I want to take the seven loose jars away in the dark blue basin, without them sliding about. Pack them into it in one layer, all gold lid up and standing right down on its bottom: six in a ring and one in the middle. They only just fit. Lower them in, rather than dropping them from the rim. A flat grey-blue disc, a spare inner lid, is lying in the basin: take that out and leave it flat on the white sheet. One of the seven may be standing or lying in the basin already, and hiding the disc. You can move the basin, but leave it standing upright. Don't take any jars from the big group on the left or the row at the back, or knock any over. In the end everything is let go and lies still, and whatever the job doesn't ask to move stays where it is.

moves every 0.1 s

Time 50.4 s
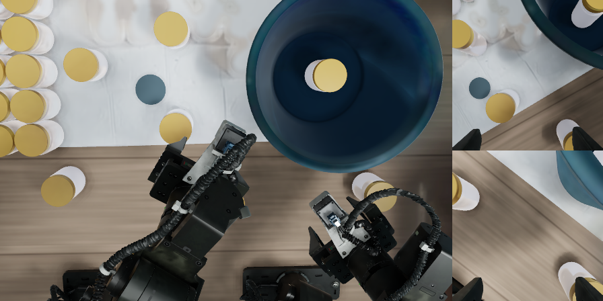C600 R547673192476592530578500563075 L497659219518588544588506453074

R467499501495514497500 L465500491505495496500
R466500503495516496500 L466501491505495496500
R467500507495517496500 L466502490505496497500
R467500511495519495500 L467504489505498497500
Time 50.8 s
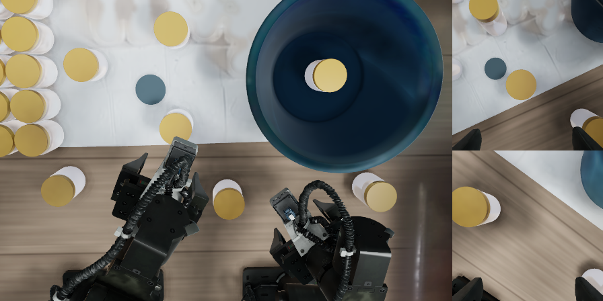C600 R533673191480595525581501559075 L484661214515587547592505461074

R468499515496519495500 L469504489505499497500
R469498521496519495500 L469505489505499497500
R469494528498519495500 L469505488504499497500
R468492531499518496500 L469506488504499497500
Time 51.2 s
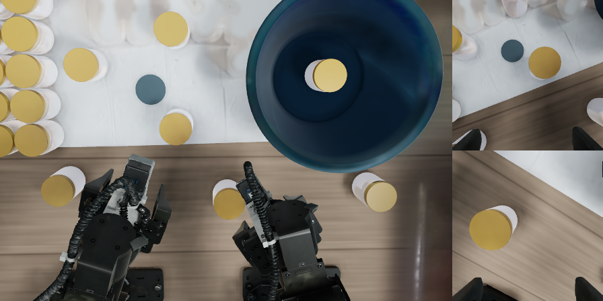C600 R521675194487598516586503551075 L471664208512586550595505468074

R466494533499516496500 L469507488504500497500
R466495534499515496500 L469509487504501498500
R466497534499513496500 L470509487503501498500
R467498534498512497500 L471509487503502498500
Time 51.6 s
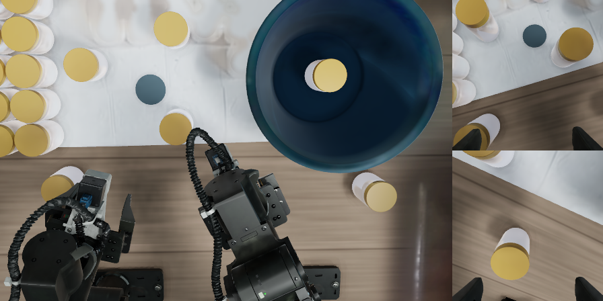C600 R509675202492599512591502542075 L457667203509585552597504476074

R467499533497511497500 L471511486503502498500
R468500532496510496500 L472513484502503498500
R468502529495509496500 L473515484502504499500
R469504526494509495500 L474516485501505498500
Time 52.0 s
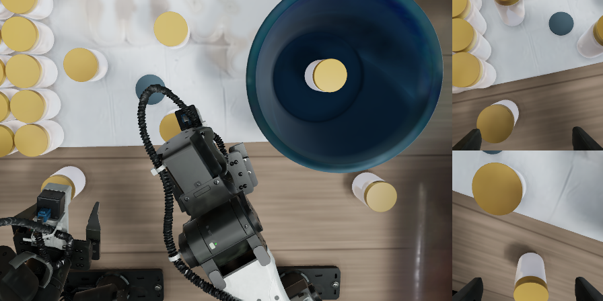C600 R498676214494599508594503534075 L444671198506584554599504484074

R472505523493508495500 L476517485501505498500
R482504513494506495500 L488512491501507498500
R487506508494505495500 L494512494502508498500
R489506505494505495500 L496512496502508498500
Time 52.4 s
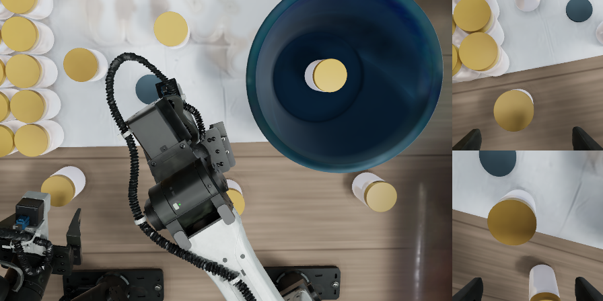C600 R491678221496600504596503529075 L437675194505584554599504485074

R486507508495504496500 L492515496502505498500
R486509506495503496500 L492513498502505498500
R490508503495502496500 L495509501503505498500
R492507501495502496500 L496507504504505498500
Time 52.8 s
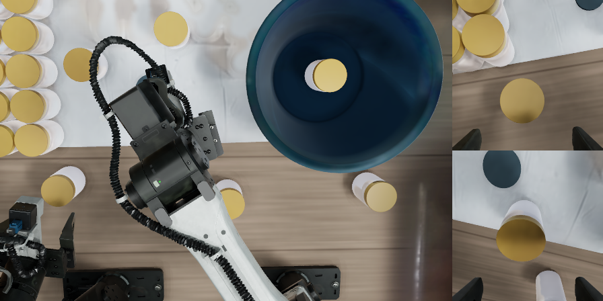C600 R487680224497600502596502526075 L433679191505585553599503485074

R493507500496502497500 L497507506504505499500
R494508499496502497500 L498507507504505499500
R493509498496501497500 L497507507504504499500
R493509500496501497500 L496507507504503499500
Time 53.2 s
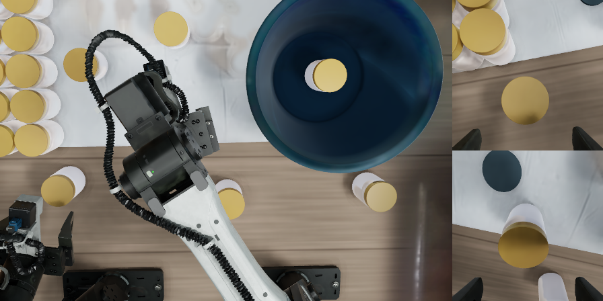C600 R486681225498600500597502525075 L432682191506585553599503484074

R493508499496501498500 L496506507504503499500
R495506498497501498500 L498503507504503499500
R496504497497500498500 L500501507504503499500
R497503497498500498500 L501500506504503499500
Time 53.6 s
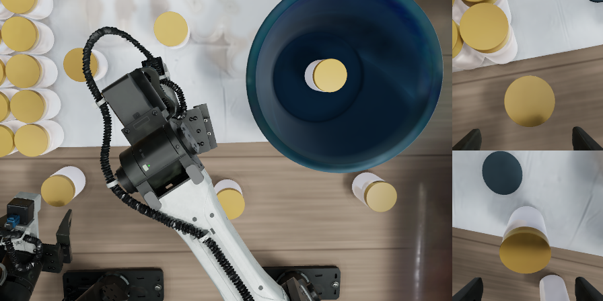C600 R485682226499600500597501524075 L431683191506585552599502485074

R497503497498500498500 L502500506504503499500
R497504496498500498500 L502500505504503498500
R497504496497500498500 L502499505504503498500
R497503497498500498500 L501499504503502499500
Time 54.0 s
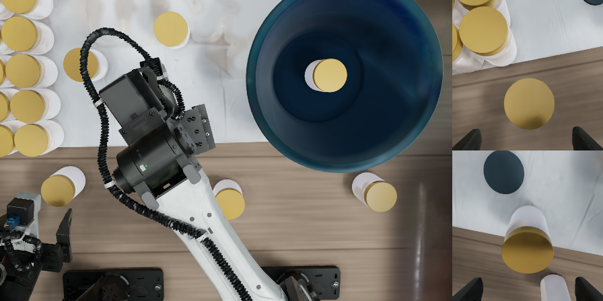C600 R484683226499600499597501524075 L431683192507584554599502483074

R499503498 L501500504
R500501498 L501500502
hold
hold
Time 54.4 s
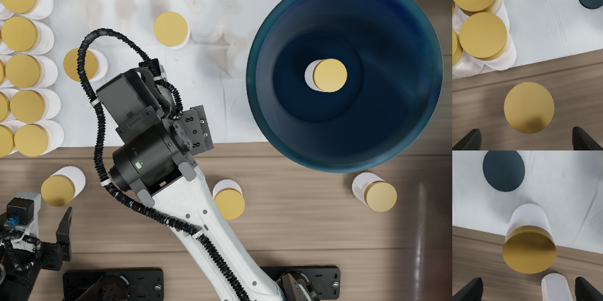C600 R484684225500600497597500524075 L431683193508583555598502483074

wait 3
R500505500
R501511500
R501516500
R500519500
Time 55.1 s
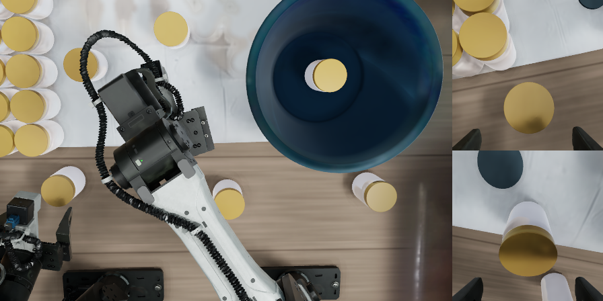C600 R485686224502600495597500524075 L431683193508583555598502483074

R498516503
R497513504
R497509504
R498509503
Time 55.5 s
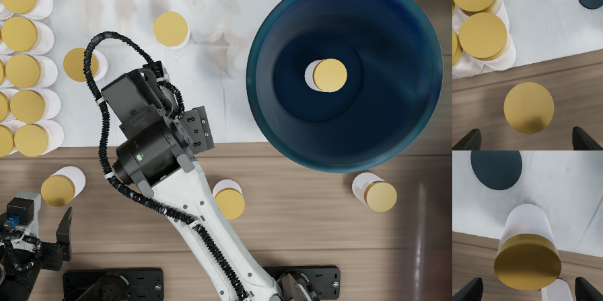C600 R485690224502600495597499524075 L431683193508583555598502483074

R498509503
R498511503
R498510503
R498507503
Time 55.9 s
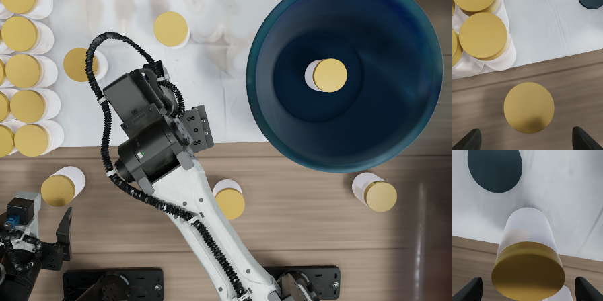C600 R485692224502600495597500524075 L431683193508583555598502483074

R499505503
R499503503
R499502502
R499502501
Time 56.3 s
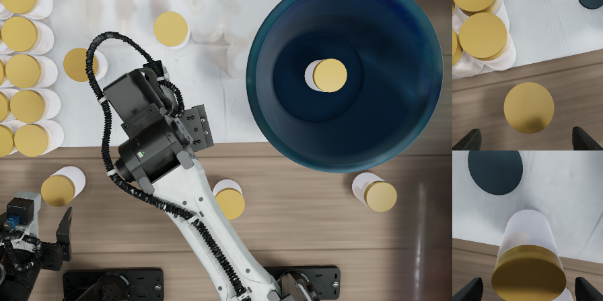C600 R484693224501600496597500524075 L431683193508583555598502483074

R499502501
hold
R499498502
R499496502
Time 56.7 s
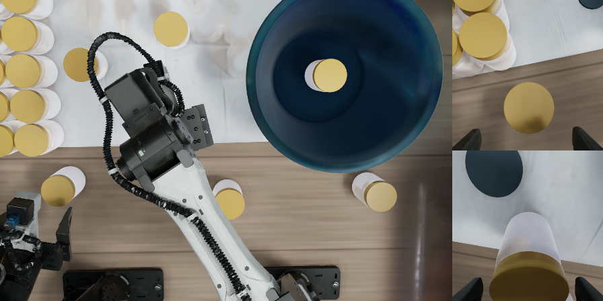C600 R484694224501600496597500524075 L431683193508583555598502483074

R500496501
R500496500
R501496500
R500495500
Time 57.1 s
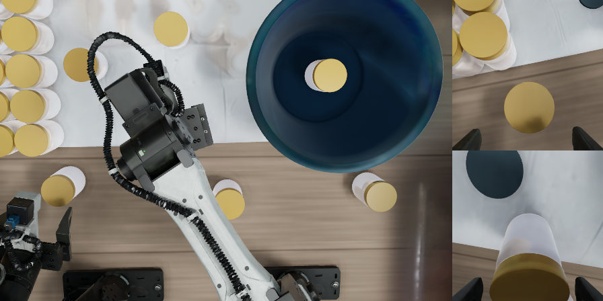C600 R484695225501600497597500524075 L431683193508583555598502483074

R500495500
R500496500
hold
hold
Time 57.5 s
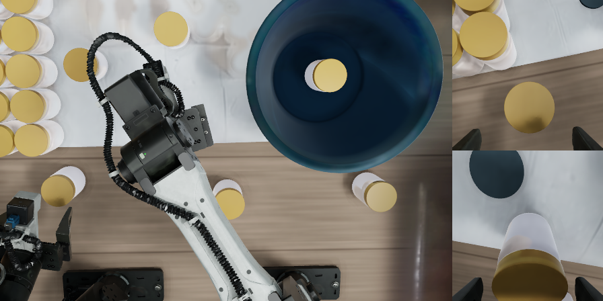C600 R484694225500600497597500524075 L431683193508583555598502483074

hold
hold
R501500500499500500468
R501500500499500500468
R500500500499500500484
